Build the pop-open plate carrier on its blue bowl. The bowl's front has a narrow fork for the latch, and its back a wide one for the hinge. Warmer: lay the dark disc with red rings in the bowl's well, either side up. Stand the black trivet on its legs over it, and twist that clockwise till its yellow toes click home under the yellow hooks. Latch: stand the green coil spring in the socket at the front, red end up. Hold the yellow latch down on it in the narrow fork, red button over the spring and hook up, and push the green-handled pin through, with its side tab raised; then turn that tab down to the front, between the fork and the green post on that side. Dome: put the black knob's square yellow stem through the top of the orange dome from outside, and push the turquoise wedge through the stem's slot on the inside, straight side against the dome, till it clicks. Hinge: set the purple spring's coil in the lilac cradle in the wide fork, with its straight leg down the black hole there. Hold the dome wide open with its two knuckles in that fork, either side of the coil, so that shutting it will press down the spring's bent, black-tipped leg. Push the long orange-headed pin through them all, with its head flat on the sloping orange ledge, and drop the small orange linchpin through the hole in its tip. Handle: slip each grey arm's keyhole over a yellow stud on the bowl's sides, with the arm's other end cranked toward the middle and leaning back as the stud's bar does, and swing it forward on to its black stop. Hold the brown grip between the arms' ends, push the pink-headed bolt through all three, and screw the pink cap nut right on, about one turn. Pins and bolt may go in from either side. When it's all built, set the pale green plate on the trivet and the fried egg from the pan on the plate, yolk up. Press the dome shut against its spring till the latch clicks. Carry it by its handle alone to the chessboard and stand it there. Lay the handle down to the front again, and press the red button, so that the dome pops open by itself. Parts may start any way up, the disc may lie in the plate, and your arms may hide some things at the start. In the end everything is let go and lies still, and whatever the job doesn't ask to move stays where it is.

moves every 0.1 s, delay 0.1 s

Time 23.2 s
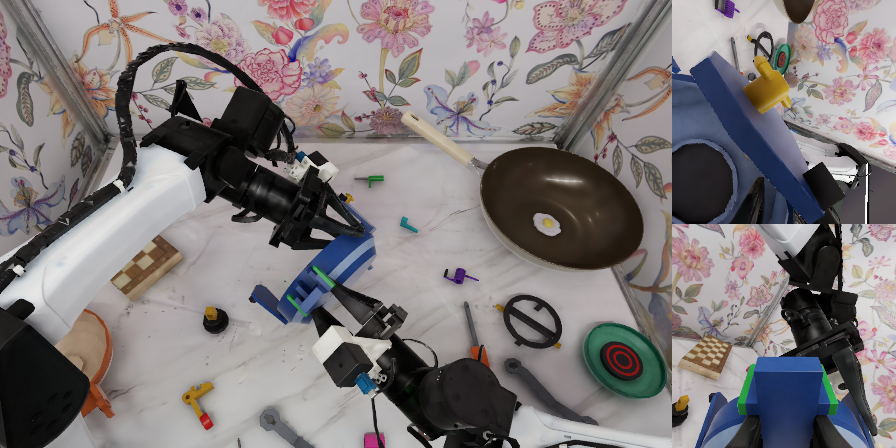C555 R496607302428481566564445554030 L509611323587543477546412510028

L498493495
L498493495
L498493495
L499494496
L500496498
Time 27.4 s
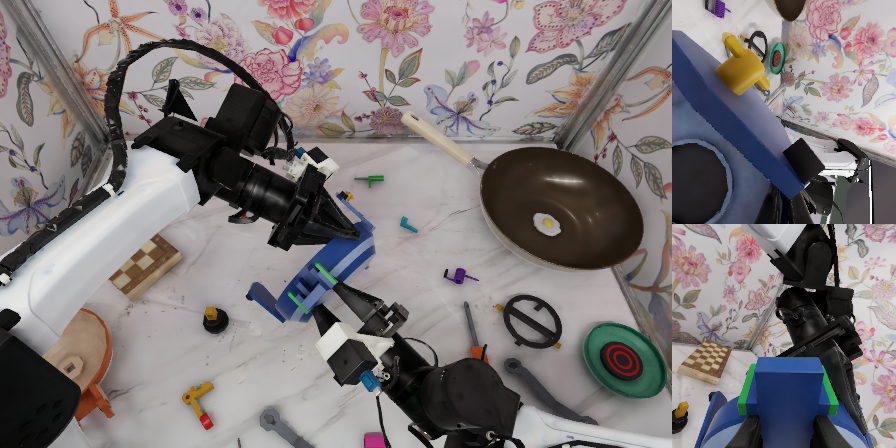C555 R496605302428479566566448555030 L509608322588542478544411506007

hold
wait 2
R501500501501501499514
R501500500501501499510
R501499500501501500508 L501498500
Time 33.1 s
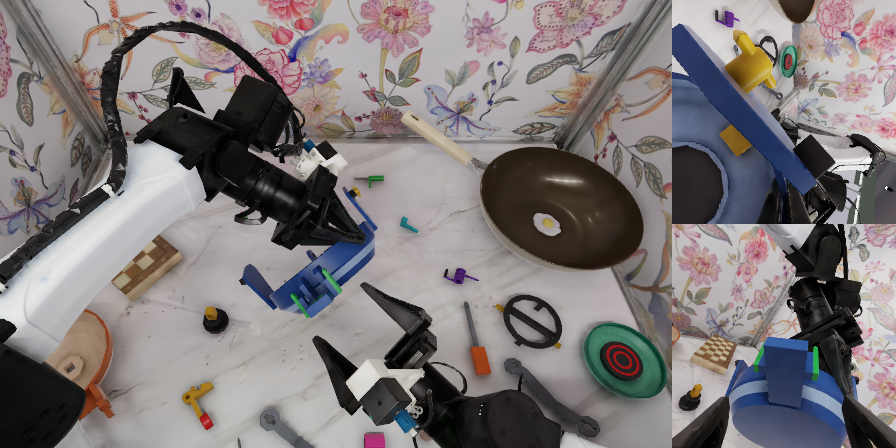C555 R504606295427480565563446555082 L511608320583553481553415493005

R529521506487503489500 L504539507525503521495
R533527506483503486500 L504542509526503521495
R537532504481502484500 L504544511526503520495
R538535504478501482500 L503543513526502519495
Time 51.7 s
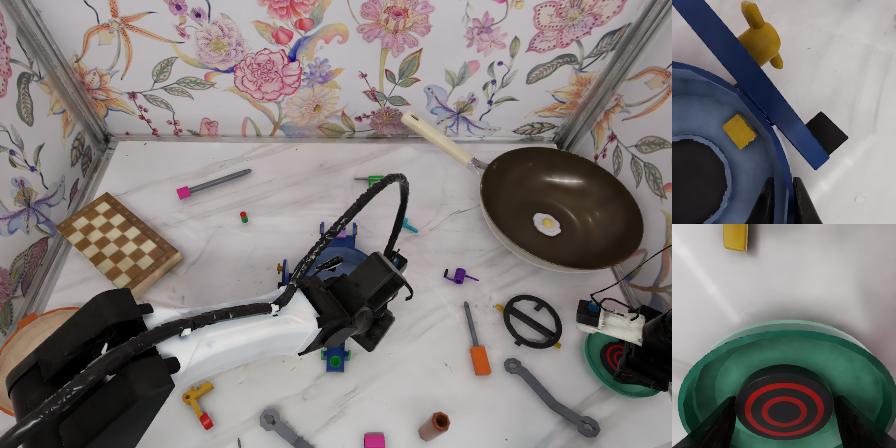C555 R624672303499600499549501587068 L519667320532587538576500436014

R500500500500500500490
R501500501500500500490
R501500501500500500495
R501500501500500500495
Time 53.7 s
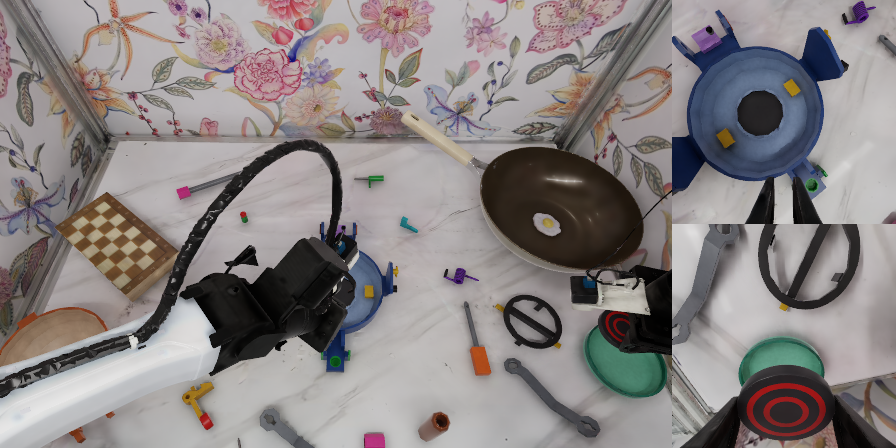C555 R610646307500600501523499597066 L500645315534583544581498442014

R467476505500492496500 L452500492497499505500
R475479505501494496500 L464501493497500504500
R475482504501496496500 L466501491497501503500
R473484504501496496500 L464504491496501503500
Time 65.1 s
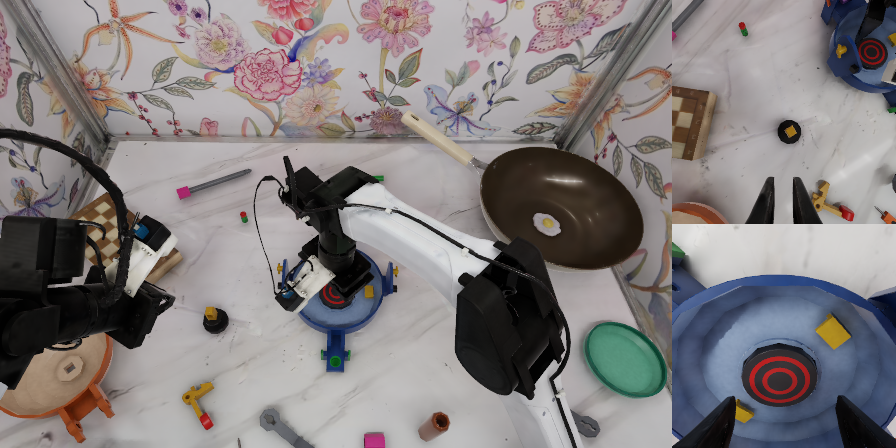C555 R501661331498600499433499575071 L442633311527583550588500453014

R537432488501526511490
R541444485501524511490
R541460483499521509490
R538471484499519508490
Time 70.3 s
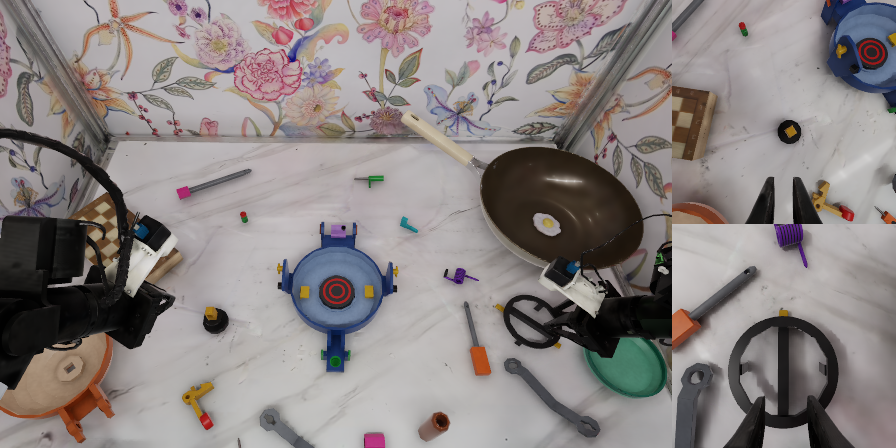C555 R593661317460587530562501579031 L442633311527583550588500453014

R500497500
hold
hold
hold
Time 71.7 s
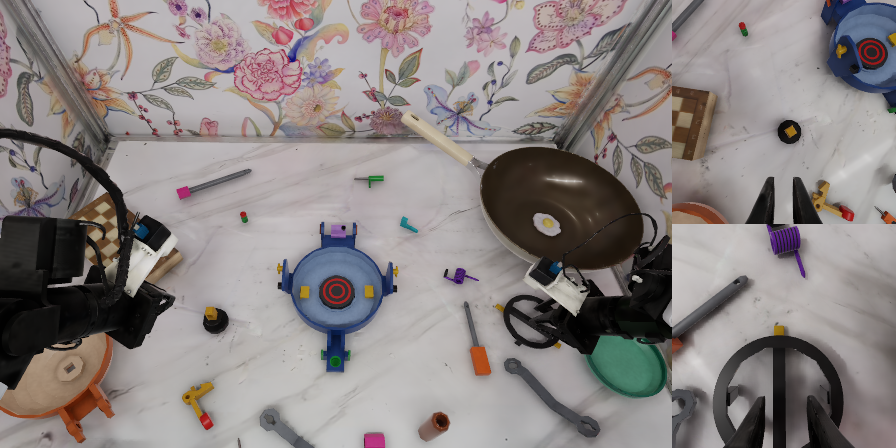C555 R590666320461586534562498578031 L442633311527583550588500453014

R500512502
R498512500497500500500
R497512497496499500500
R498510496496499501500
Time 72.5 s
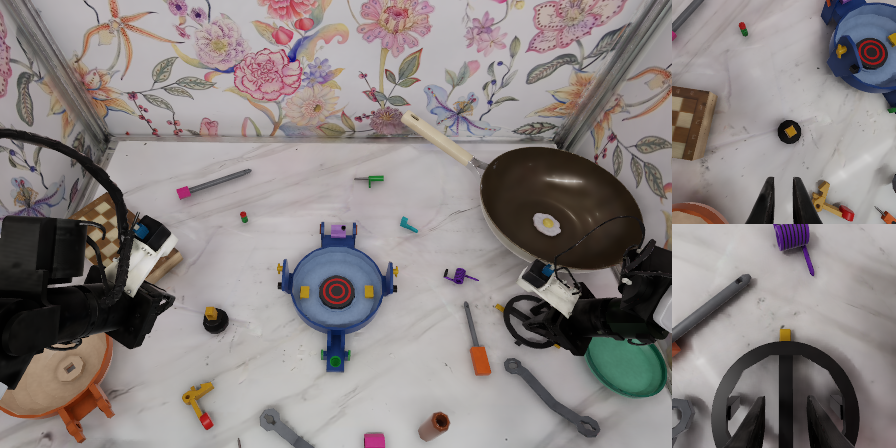C555 R588668320460586532562500579031 L442633311527583550588500453014

R502506499498500500468
R502506499498500500468
R502505499498500500488
R502505500498500499491
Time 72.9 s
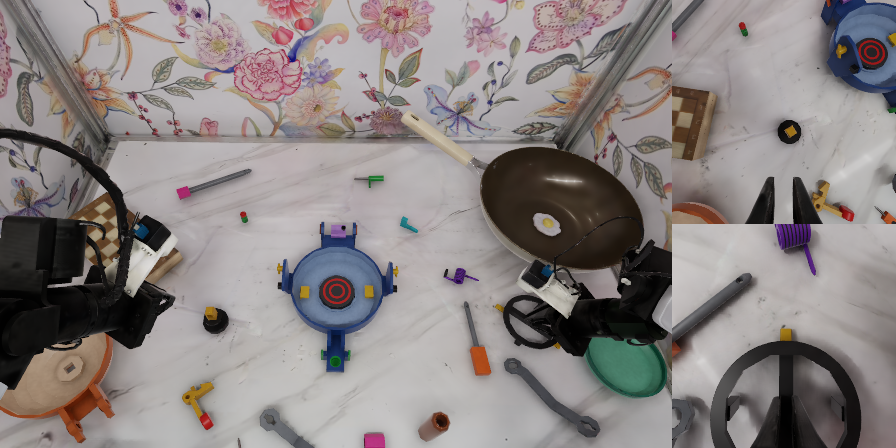C555 R588668320460586531562500579009 L442633311527583550588500453014

R502505499498500499491
R502505499498500499491
R502505497
R502505497
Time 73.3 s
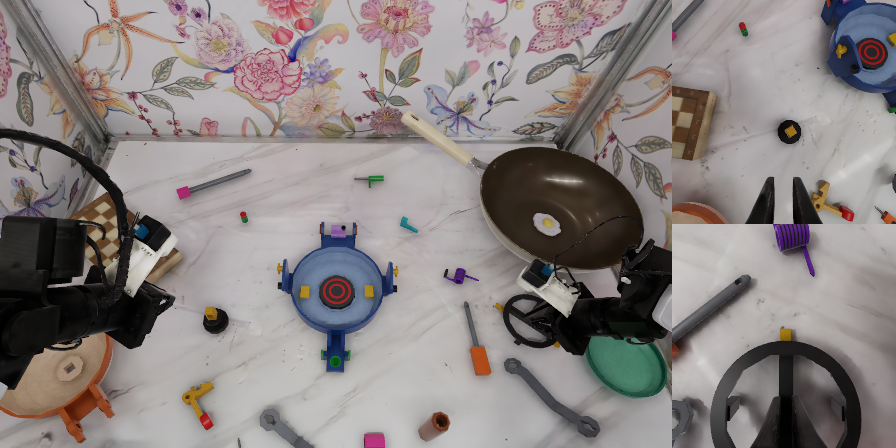C555 R588668320459586531562501579010 L442633311527583550588500453014

R501505497
R502505497
R502505497
R501505497
R502505497
R502505497
R502505497
R501505497
R502505497
R502505497
R502505497
R502496497
R502487497498499499491
R501473498499496498491
R500459499499494498491
R496448501501491498491
R490443499502488499491
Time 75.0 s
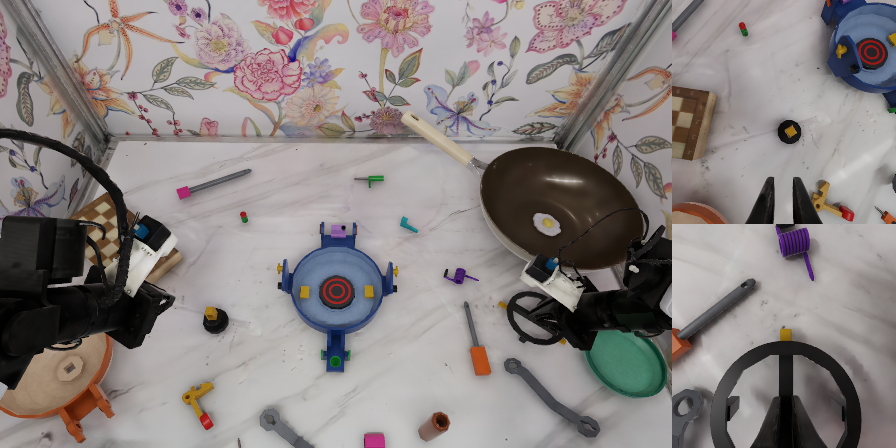C555 R589663321459587528559502580010 L442633311527583550588500453014

R480442496501486500491
R473443494500484500491
R462443495500482501491
R455442495500481501491
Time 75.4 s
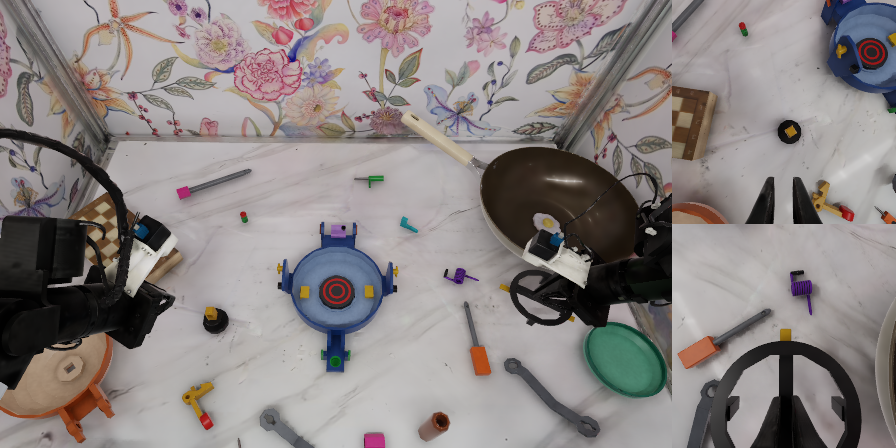C555 R584648323456587523547500588010 L442633311527583550588500453014

R453450495500483501491
R455458494500485501491
R458466494499488502491
R471474495498493502491
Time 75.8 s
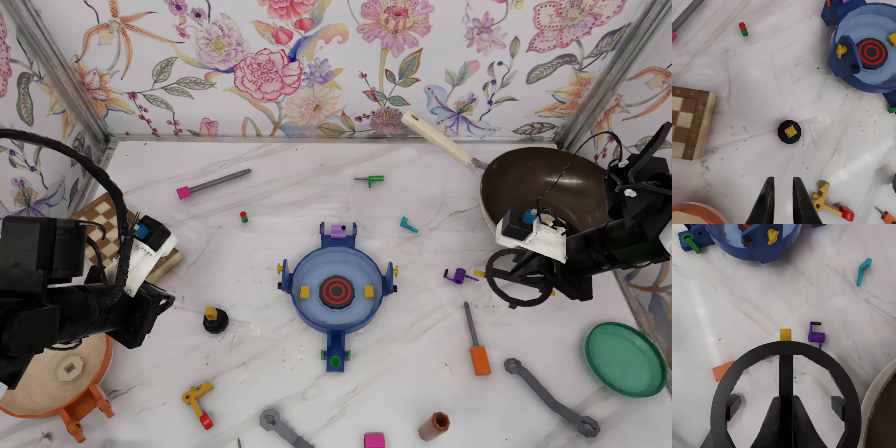C555 R567634324453587514525498597010 L442633311527583550588500453014

R471478498498494502491
R467480499498493502491
R459478501499491501491
R468480501500494501491
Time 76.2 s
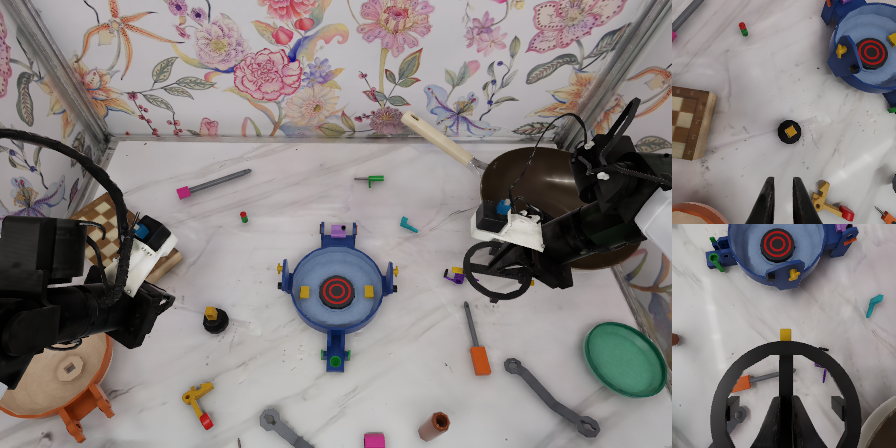C555 R556630325451587507514500599010 L442633311527583550588500453014

R469483501500495501491
R468485501500494501491
R460485504500492501491
R468486503501494501491
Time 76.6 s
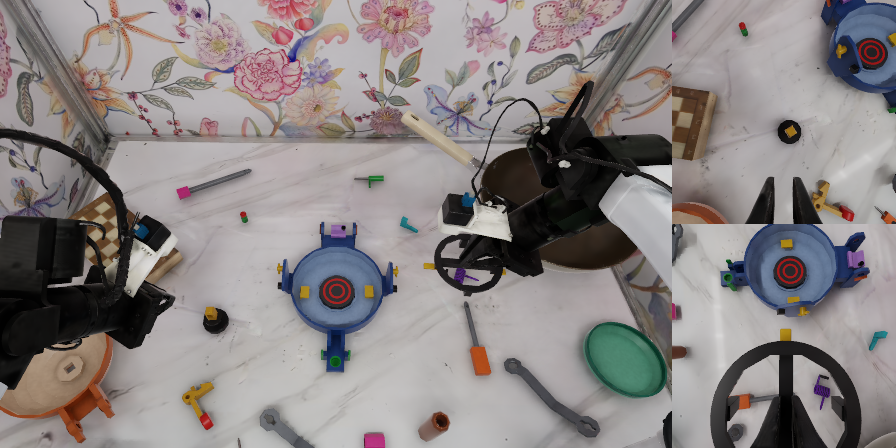C555 R547628326451587503506500600010 L442633311527583550588500453014

R470488503501494501491
R468490503501493501491
R460490506501491501491
R468491503501493501491
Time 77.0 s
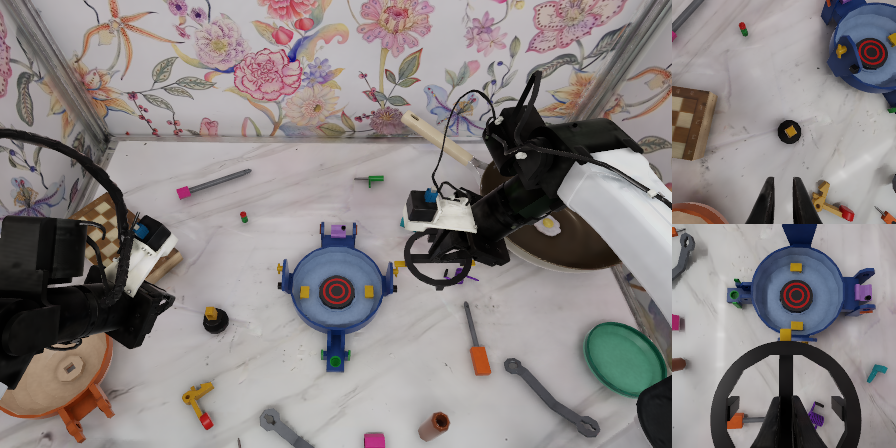C555 R533628327450587496493500600010 L442633311527583550588500453014

R470494503501494501491
R468496503501493501491
R461498506502490502491
R468498504501492502491
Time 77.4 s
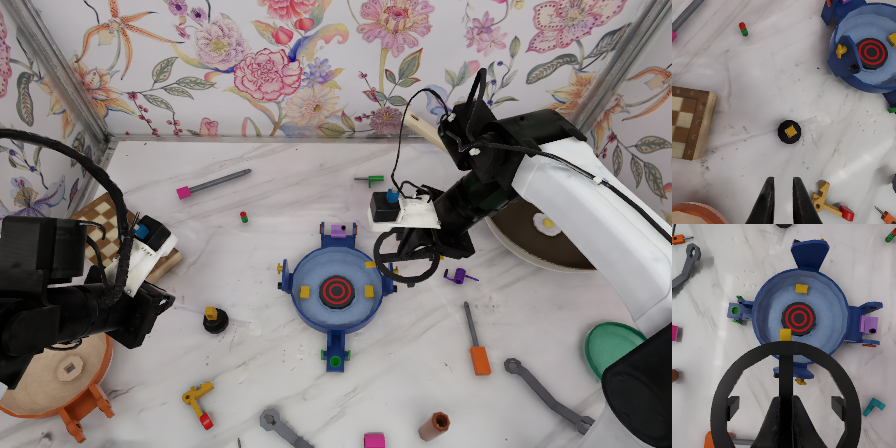C555 R524629328451587492485501599010 L442633311527583550588500453014

R471502503501492502491
R470504505502490502491
R464507507503488503491
R471504504503489503491
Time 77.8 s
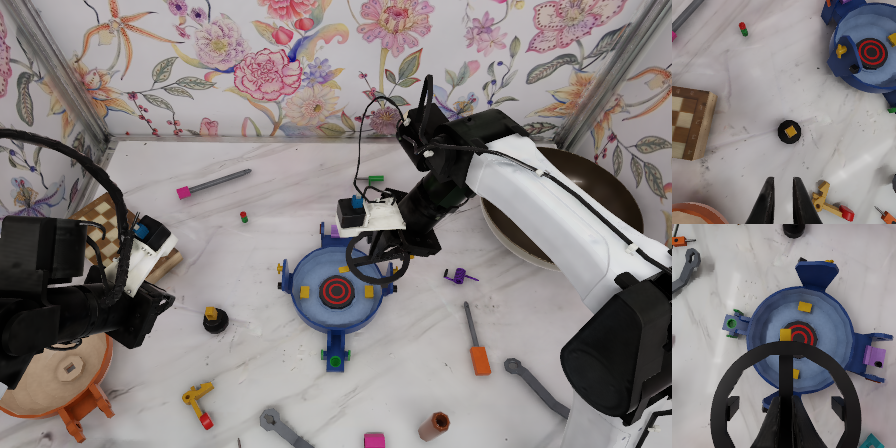C555 R514634330453587486475502597010 L442633311527583550588500453014

R475510502503489503491
R478514504503488504491
R475520507504486504491
R479514506503489504491
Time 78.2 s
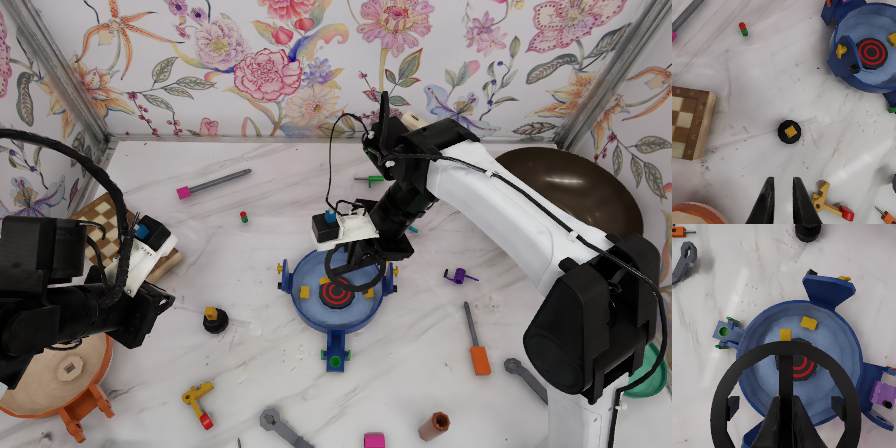C555 R506642330456587480464504593010 L442633311527583550588500453014

R483516502503490505491
R487514502504491505491
R489516503504491506491
R490519501502492504491
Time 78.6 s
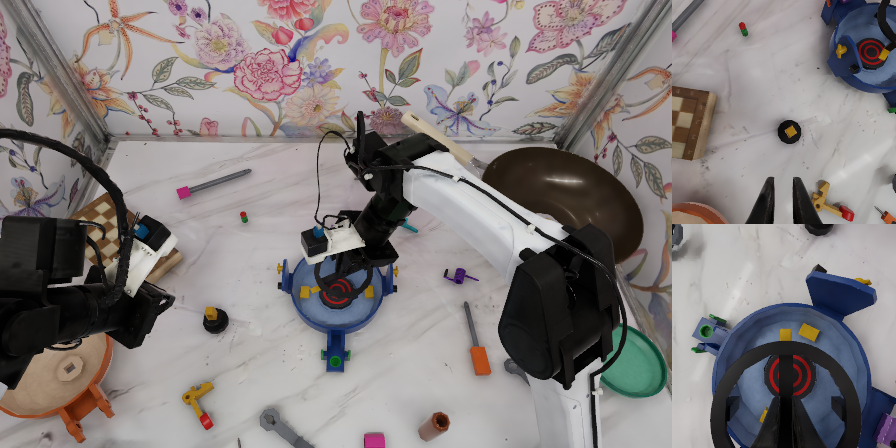C555 R502650331458588477455502589010 L442633311527583550588500453014

R491516500501493504491
R493510499501495504491
R494506499501496504491
R495504499501497504491
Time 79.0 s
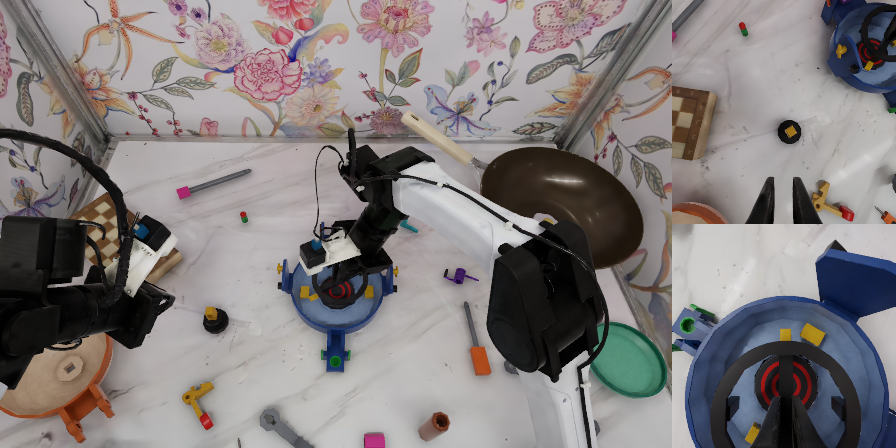C555 R501658331459588475450501586010 L442633311527583550588500453014

R495504499500498504491
R495504498500498503491
R495504498499499503491
R495504498499499503491
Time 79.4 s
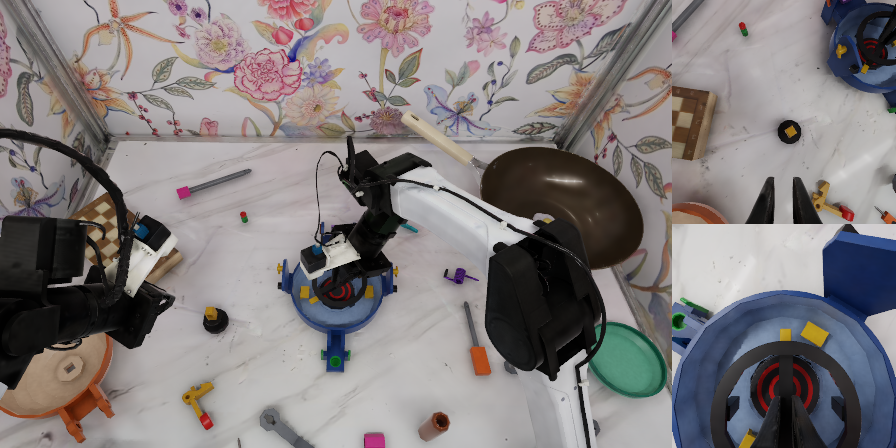C555 R501661332459588475448500586010 L442633311527583550588500453014

R495502497499499503491
R496499497500499503491
R496496497500499503491
R495494497500499503491
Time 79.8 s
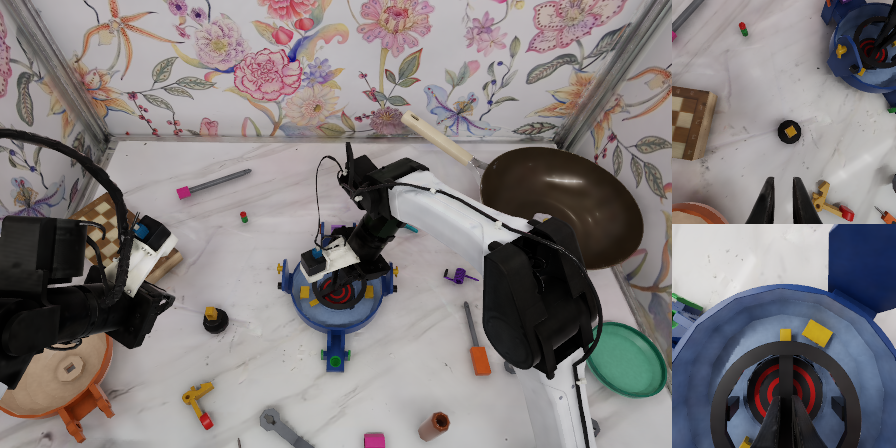C555 R501663332459588475448501586010 L442633311527583550588500453014

R495492498500499503491
R496492498500499503491
R496493498500499503491
R497493499
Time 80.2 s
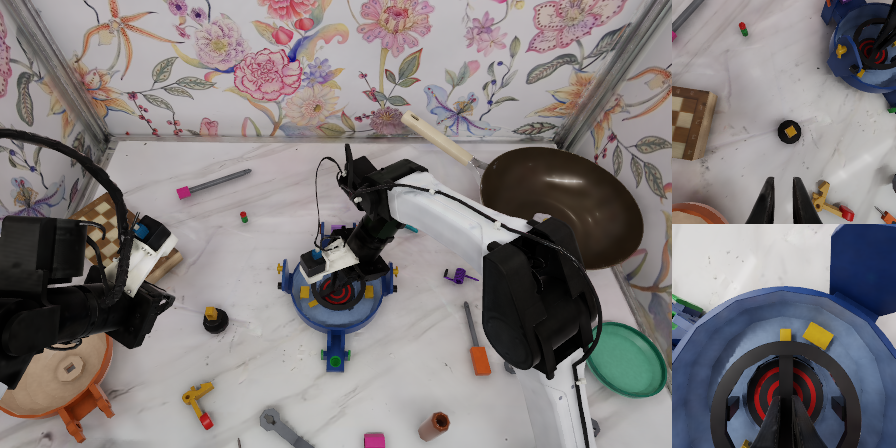C555 R501663331458587474448500585010 L442633311527583550588500453014

R498494499
R499494500
R499495500
R500495500
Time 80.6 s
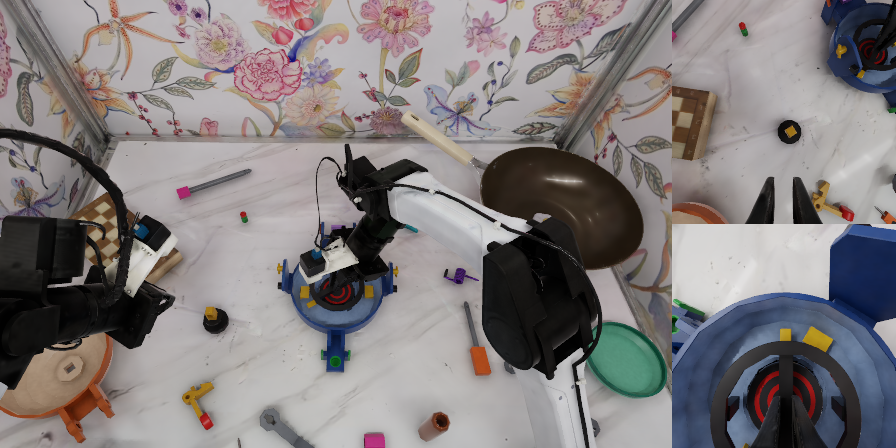C555 R500663331457586473447500585010 L442633311527583550588500453014

R500495500
R500496500
R500496501
R500496501
R500496501
R500496500
R500497500
R500498500
hold
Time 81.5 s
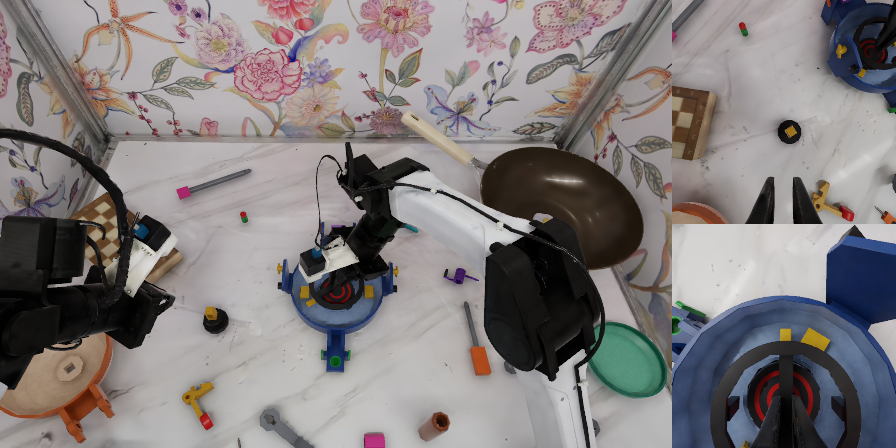C555 R500662331457586474447499585010 L442633311527583550588500453014

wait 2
R501504503500501500491
R501507505501501501491
R501508506
R502510504
R502512501499501500491
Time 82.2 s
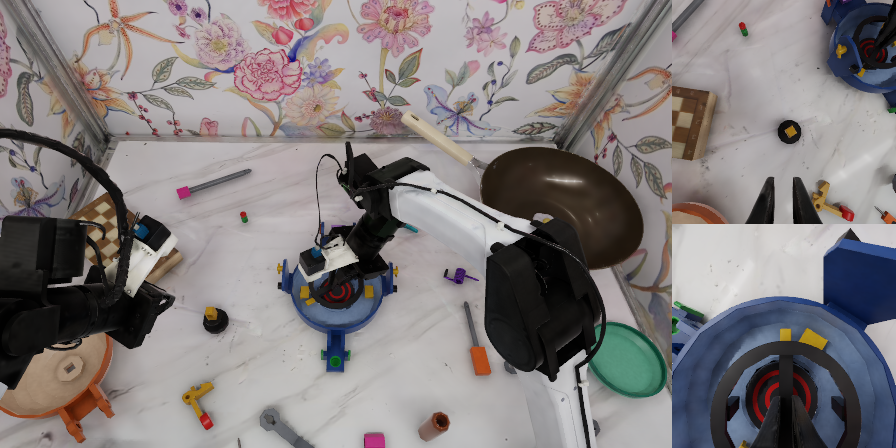C555 R500662332456586475447498585010 L442633311527583550588500453014

R502512500
R502511501
R502513501
R503515499
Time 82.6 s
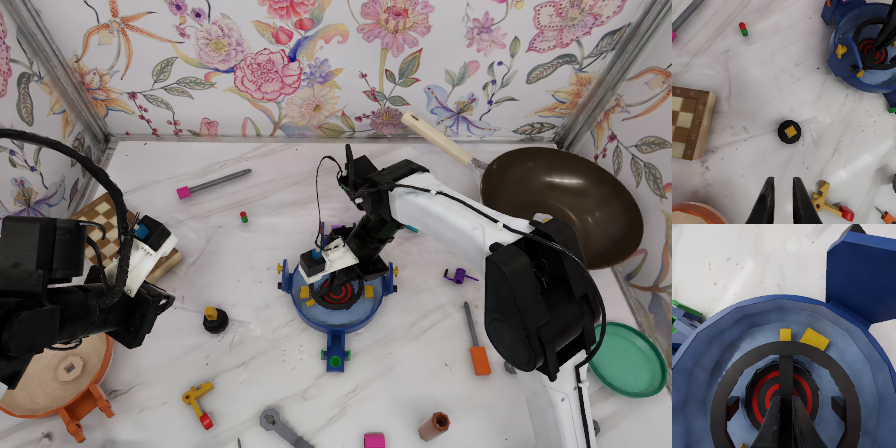C555 R500663331456586475447498585010 L442633311527583550588500453014

R502513500
R502511501
R501507502
R501507502
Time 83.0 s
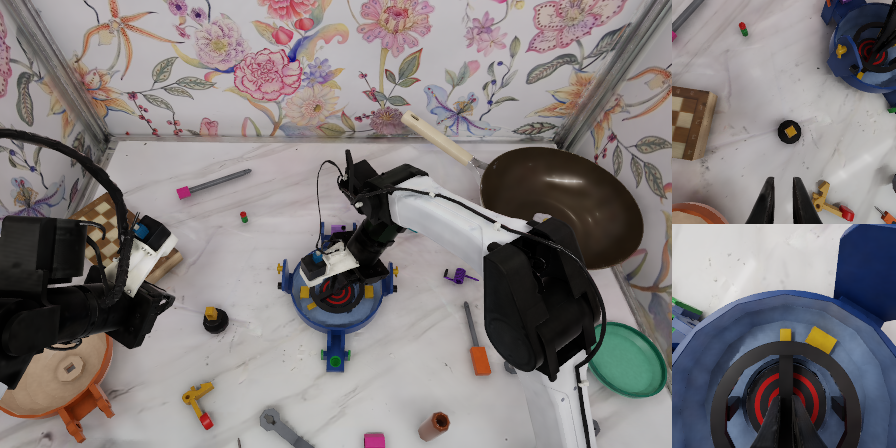C555 R500664331457586474447499585010 L442633311527583550588500453014

R501507501
R501507501
R502506501
R501505501
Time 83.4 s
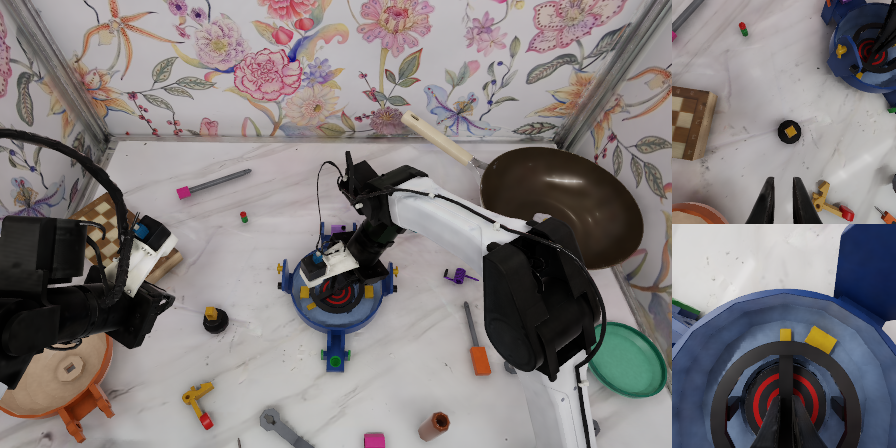C555 R500665331456586475447498585010 L442633311527583550588500453014

R501504501
R501504501
R501503501
R501503501
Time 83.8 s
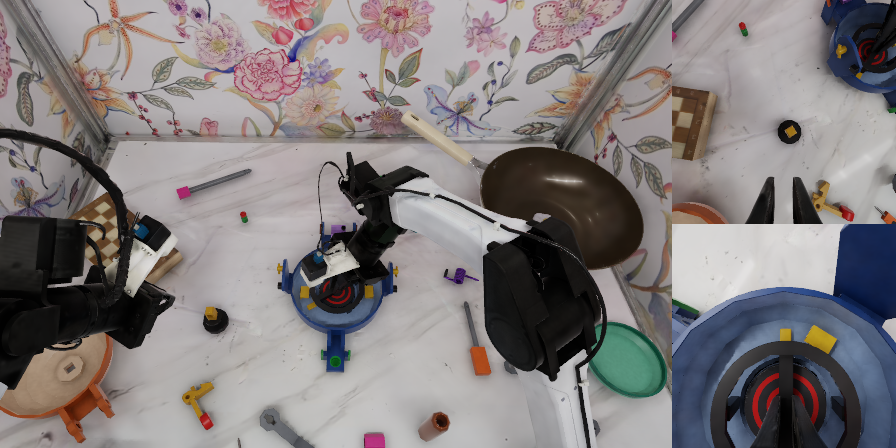C555 R500665331456586474448498585010 L442633311527583550588500453014

R501503500
R501503500
R501503501
R501503500
R501503500
R501503500
R501503500
R501505500499500499491
R500507500
R499507499499506499491
R498507499499511499491
R498507498499516499491
R499507500499519498491
R498507500499521498491
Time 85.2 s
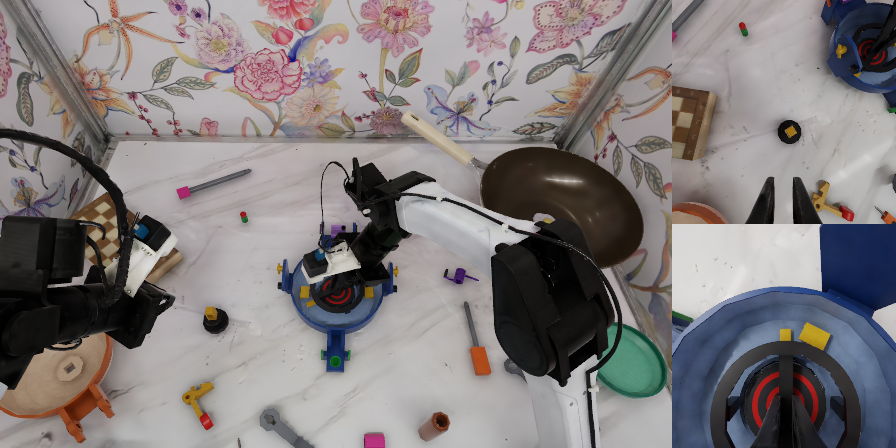C555 R500665331451585479457498590010 L442633311527583550588500453014

R498507501499521497491
R498507501499522497491
R499507501500522496491
R499507500500522496491
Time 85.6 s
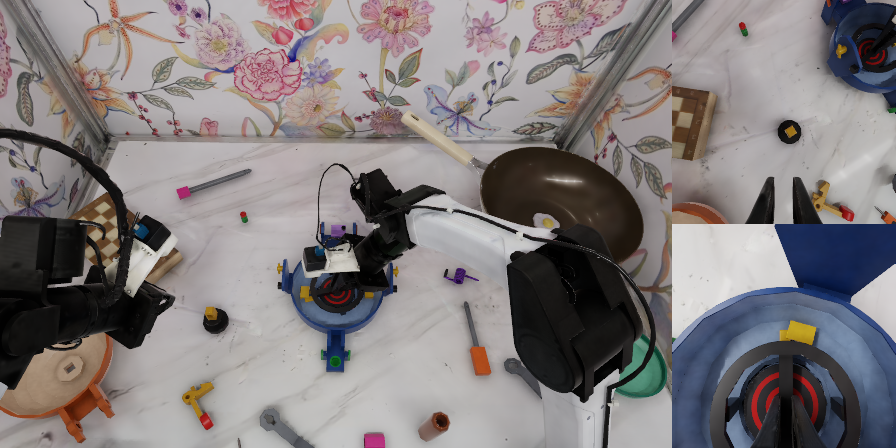C555 R500665332446584488476499597009 L442633311527583550588500453014

R499506501500522495491
R500506502499524495491
R501507501499524495491
R502507500499521495491
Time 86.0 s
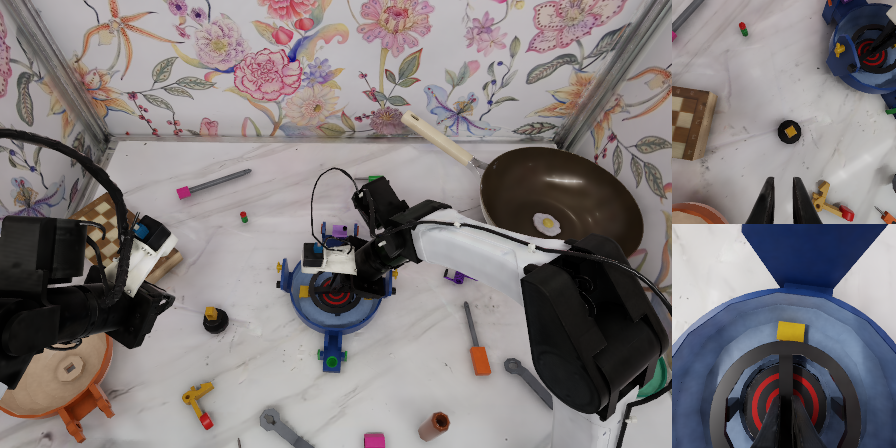C555 R500665332445583498494499600009 L442633311527583550588500453014

R502507500499517495491
R502507500499511495491
R502507499499508495491
R504504500499502495491
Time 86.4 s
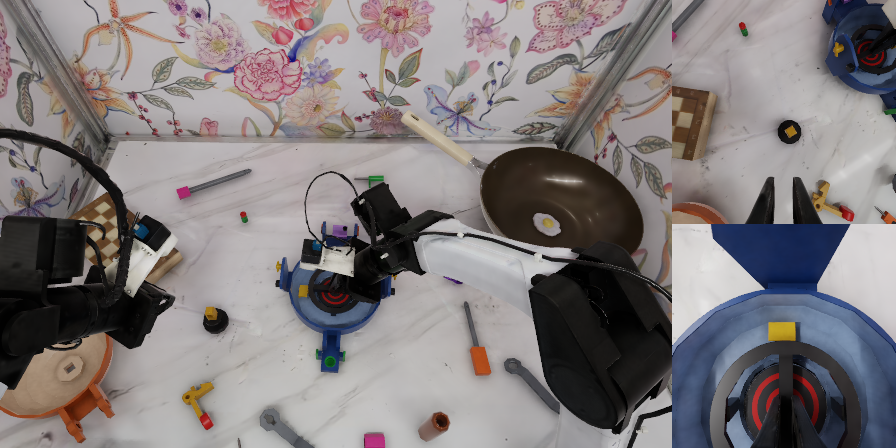C555 R500665332445584504507499600009 L442633311527583550588500453014

R506502501499498495491
R506502501499498495491
R504502499500498496491
R504502498500498496491
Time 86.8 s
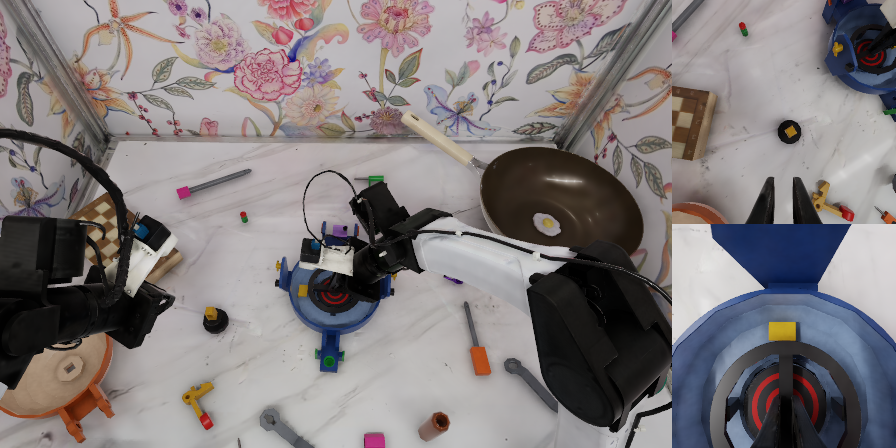C555 R499665332446584503506500600009 L442633311527583550588500453014

R504502499500499496491
R504502499500499496491
R503502499500499496491
R503502500500499497491
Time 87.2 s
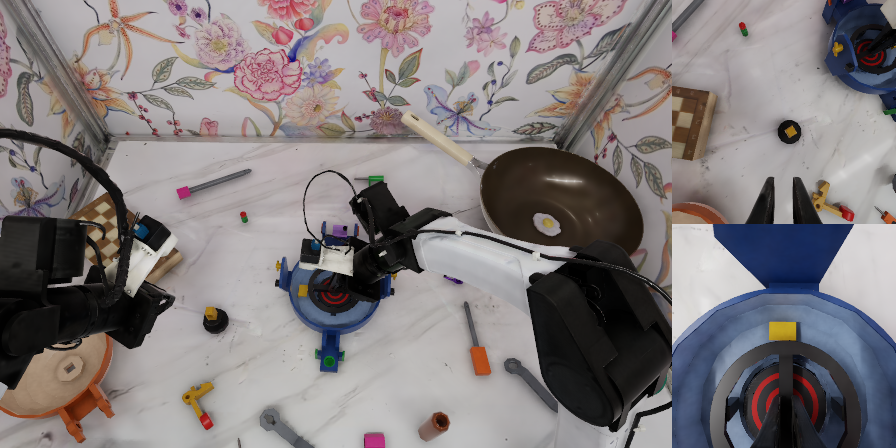C555 R499665332446584503505500600010 L442633311527583550588500453014

R503502500500500497491
R503502499
R503502499
R502501499
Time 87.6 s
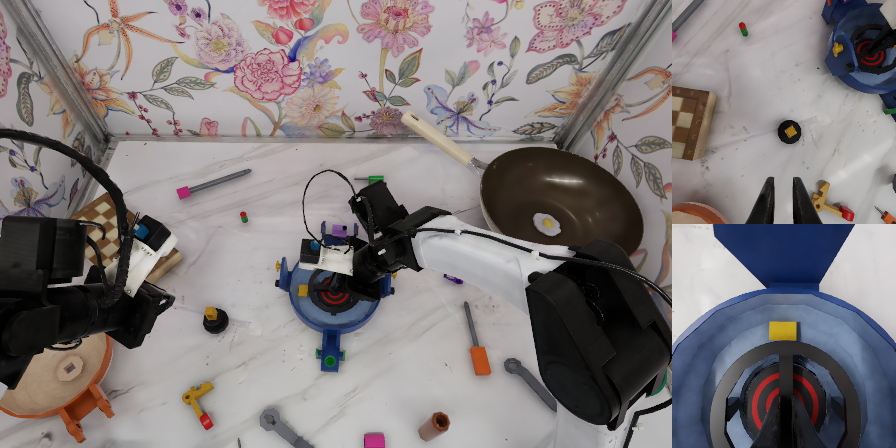C555 R499665332446584503504499600010 L442633311527583550588500453014

R503501499
R502501499
R502501500
R502501499
R502501499
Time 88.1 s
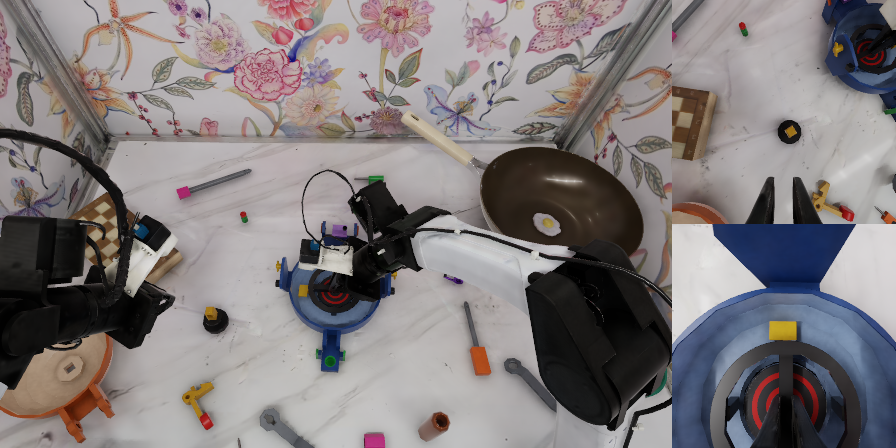C555 R500665332447585503504499600010 L442633311527583550588500453014

R502501499
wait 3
R501501499500500499514
R501501499500500499507
R500501499500500500505
R493496503501499505500
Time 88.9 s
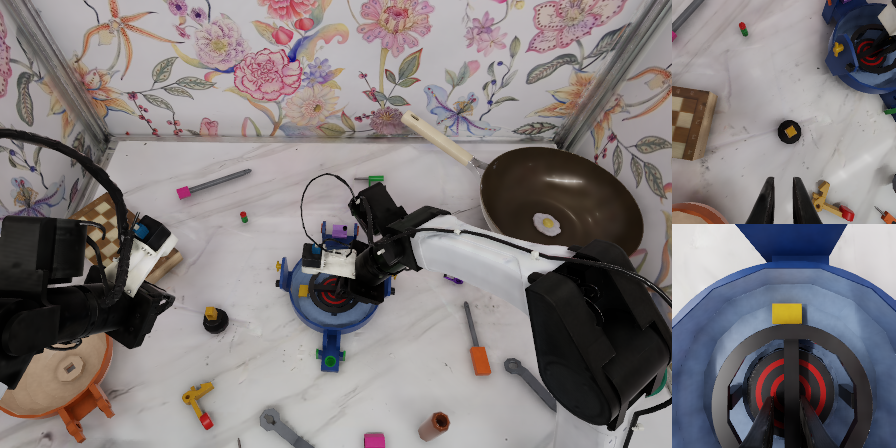C555 R503667331453588502506501600018 L442633311527583550588500453014

R491494503501498506500
R490494503501498506500
R490494503501498506500
R495490502501499505500 L503503514498503503520
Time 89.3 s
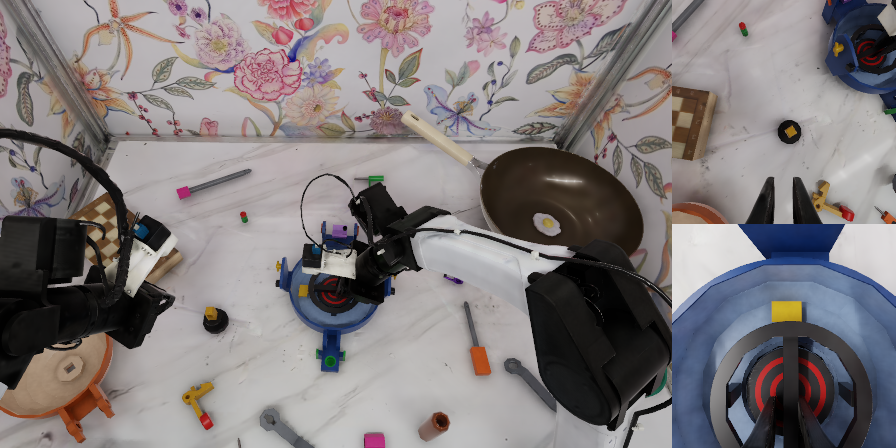C555 R502667331452588502505501600017 L442633311527583550588500453014

R500486502501499504500 L505506529495507506520
R504485502 L506504534495508506511
R507479501 L506505540497508506500
R509473501 L505504539500507506500
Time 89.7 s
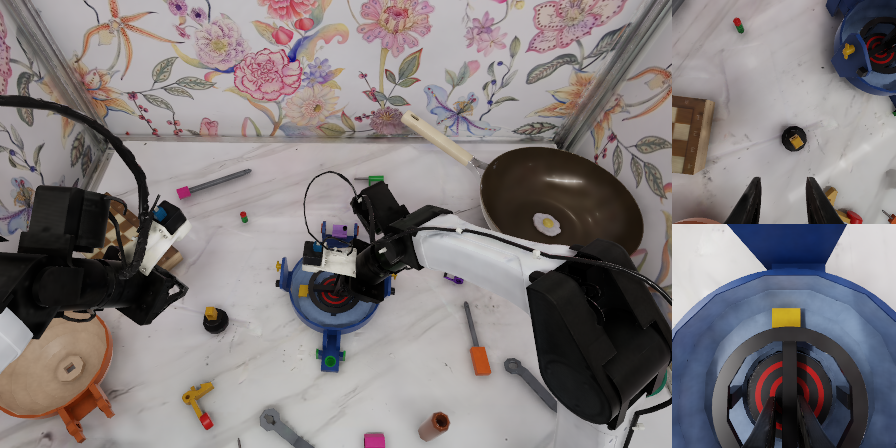C555 R502667332450587501505502600017 L443637319526587541586499449033

R510467501 L506501543501507505500
R510457504503501502500 L507504546500507505500
R509451506503502502500 L507506546500506505500
R510448507503503502500 L507507545499506505500
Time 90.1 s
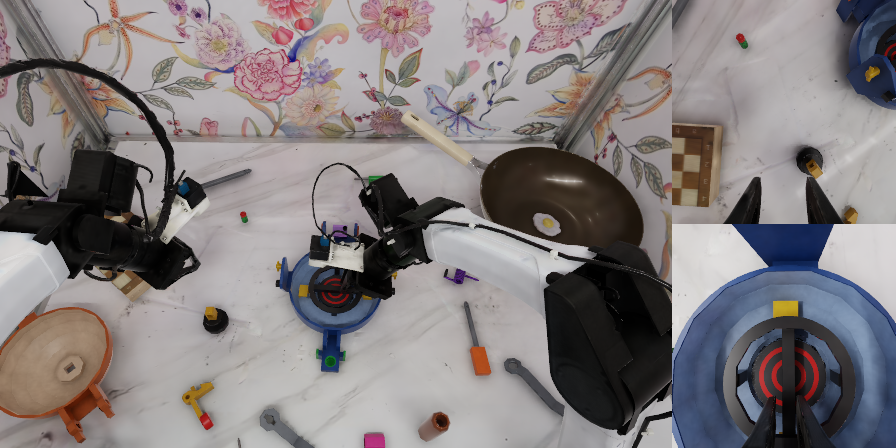C555 R505660332450586501506502600017 L445640334524590537583501444033

R515447506503504502500 L507508544499506504500
R521447504502504501500 L507509544499506504500
R525448504501505501500 L507511542498506504500
R529449504501505501500 L508513540497507504500
